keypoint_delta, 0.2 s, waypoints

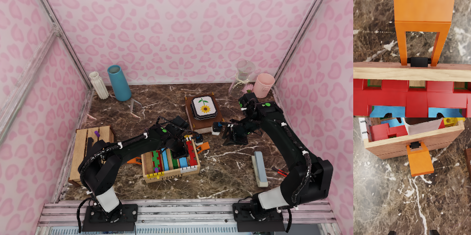R 191 752 383, -47 88 -1, -1 1 100, 29. L 24 851 379, 42 90 9, 19 1 -98, 38. Camera 940, -2 83 55, 100 2 0

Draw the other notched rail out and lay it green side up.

R500500500500499496500500505 L504510499496501502498502493
